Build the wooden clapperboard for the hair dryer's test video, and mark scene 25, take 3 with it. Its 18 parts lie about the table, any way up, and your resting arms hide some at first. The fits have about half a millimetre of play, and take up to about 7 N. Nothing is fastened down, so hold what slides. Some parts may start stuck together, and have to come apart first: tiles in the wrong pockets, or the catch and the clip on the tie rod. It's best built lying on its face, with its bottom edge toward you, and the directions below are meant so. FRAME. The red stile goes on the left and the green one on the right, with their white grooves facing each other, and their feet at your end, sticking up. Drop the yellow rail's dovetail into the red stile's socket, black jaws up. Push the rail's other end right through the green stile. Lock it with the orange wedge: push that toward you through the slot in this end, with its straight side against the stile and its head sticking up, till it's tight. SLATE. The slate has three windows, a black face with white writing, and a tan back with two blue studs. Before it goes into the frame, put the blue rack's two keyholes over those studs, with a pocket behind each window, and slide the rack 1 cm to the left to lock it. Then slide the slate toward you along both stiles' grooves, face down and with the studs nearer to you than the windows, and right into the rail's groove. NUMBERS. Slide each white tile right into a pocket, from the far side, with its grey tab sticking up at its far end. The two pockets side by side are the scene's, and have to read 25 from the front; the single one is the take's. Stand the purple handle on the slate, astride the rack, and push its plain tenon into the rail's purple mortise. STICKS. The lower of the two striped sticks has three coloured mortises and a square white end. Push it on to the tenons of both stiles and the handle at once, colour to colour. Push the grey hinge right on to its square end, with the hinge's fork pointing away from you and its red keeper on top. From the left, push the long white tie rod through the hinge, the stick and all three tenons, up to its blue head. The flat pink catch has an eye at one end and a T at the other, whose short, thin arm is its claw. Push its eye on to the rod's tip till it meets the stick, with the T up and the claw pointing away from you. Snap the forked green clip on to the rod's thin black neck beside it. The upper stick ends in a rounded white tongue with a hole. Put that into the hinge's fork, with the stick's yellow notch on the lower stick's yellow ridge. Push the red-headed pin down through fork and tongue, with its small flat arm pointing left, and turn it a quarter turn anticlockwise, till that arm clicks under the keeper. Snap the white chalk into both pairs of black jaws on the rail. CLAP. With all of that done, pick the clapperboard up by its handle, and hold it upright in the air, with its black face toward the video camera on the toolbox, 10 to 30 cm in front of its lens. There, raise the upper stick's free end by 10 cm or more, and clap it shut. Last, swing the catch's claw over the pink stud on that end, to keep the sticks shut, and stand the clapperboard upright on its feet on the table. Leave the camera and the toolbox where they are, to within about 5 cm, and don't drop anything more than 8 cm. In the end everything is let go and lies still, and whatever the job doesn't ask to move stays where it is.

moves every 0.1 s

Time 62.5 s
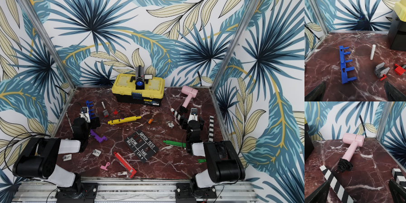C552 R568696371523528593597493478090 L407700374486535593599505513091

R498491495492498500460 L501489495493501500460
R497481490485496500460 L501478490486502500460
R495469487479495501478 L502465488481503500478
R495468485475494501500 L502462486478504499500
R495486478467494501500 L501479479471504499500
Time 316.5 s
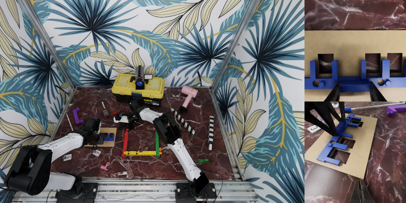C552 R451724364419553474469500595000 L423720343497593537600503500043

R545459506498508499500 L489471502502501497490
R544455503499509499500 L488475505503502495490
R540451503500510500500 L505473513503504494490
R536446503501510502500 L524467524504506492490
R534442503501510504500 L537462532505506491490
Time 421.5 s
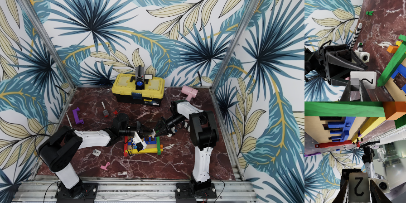C552 R508696340419544461535483408031 L506690340595529509475593473013

L500499500500500500494
L500499500500500500494
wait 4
R500499500500500500518
R500499500500501500518
R501498501500501500513
R503498502
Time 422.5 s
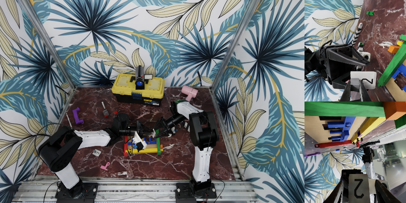C552 R508696339419544461535483408047 L507690340595528509475593474013

R507495504
R511493505
R516491507
R519492507
R520493506
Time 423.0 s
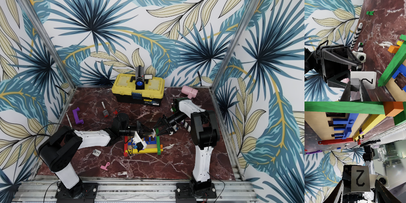C552 R511693342418543463534485407047 L507690340595528509475593474013

R515496502
R512496500498499498500
R511497499498499498500
R512496501
R514497502
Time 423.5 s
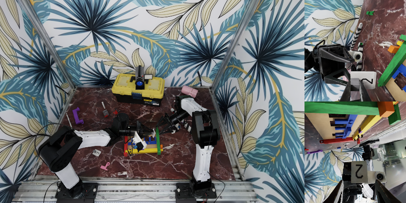C552 R514691343418544462535484408047 L507690340595528509475593474013

R514497503
R513497502
R510498500
R508499498
R506500497
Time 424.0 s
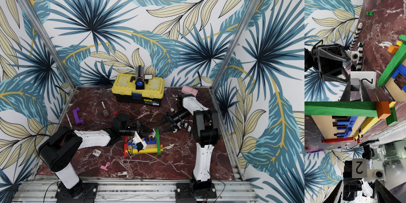C552 R516690344419544462535485407047 L507690340595528509475593473013

R506500498
R506500498
R506500498
R505500498
R503499498
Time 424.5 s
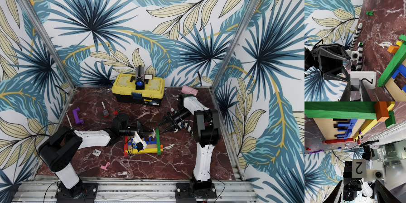C552 R517691345419545462535485407047 L507690340595528509475593473013

R502498497497500500500
R501497497497500500500
R501497496497500500500
R500497496496500500500
R500497495496500500500
R506494495503497499500 L500504504494497503490
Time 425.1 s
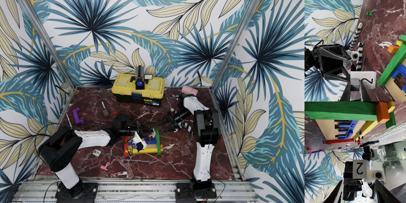C552 R518691345419545463535486407047 L507690340595529509475593473013

R512492495510495499500 L501508508488494506490
R517489494517493499500 L502510513482491509490
R518485494521492499500 L503508516480489510490
R518482492525491499500 L503509517479487511490
R518483491526490499500 L502515515477487512490
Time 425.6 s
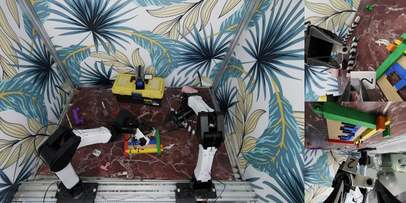C552 R523689345422553467542504409047 L507692344591540513470584454013

R518487492526489498500 L501520514476486514490
R518490495526488497500 L501522515476486514490
R518492497527488497500 L500525515476486515490
R518492497528488496500 L499526514476485515490
R518492498529488496500 L499526513477485516490
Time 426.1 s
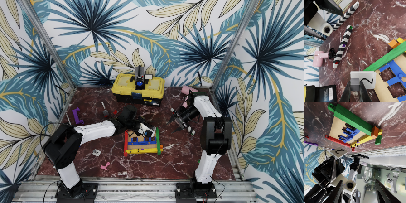C552 R530685342428563472553525419047 L507696350581556515468565431013

R518492500530487495500 L499525513477485516490
R517493503531486495500 L499525513478485516490
R517494505532486494500 L497526513478484517490
R518495507532486493500 L496527511479484517490
R518495509533486493500 L496526511479484518490
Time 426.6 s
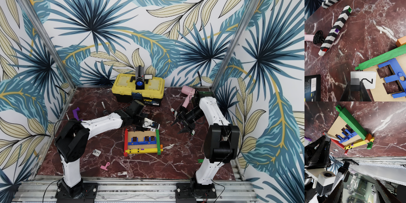C552 R537681339435573478566540436047 L508701356567573514473542413013

R518495512534486492500 L495526510480483518490
R518496514534485492500 L495526510480483519490
R518495516535485491500 L493527509480483519490
R518495518536485491500 L493527509481483520490
R518495520536484490500 L491528508481483520490
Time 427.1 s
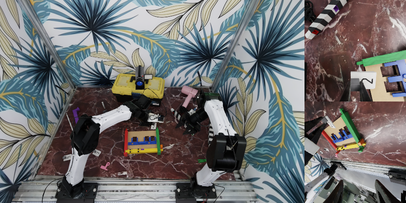C552 R543678335444582486578547459047 L509705363550586511485521403013

R519495523537484489500 L490528507482483521490
R514497526531488492500 L489528506482483522490
R510499527526493494500 L488528505483483523490
R506501528521496496500 L487530493485486520490
R504501528519498497500 L485531482487489517490
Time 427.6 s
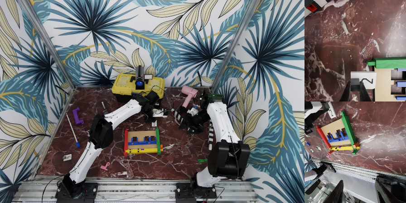C552 R546677335450586491585547475047 L509711369531595506501506400013

R503500527519499498500 L485530475489492514490
R502499527519499498500 L491525480492495509490
R502499527518499499500 L493524484494497507490
R502498526516500499500 L495519488496498504490
R502500524512500499500 L497514491498498502490
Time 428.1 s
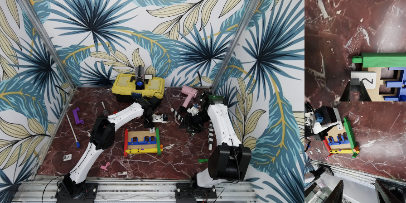C552 R546677337451587498586548480047 L506718362521598499506498400013

R501501520510500499500 L500509492
R501501517508500500500 L502502494
R501500513506500500500 L504497497
R500500508503500500500 L503497497
R500500504 L502497498
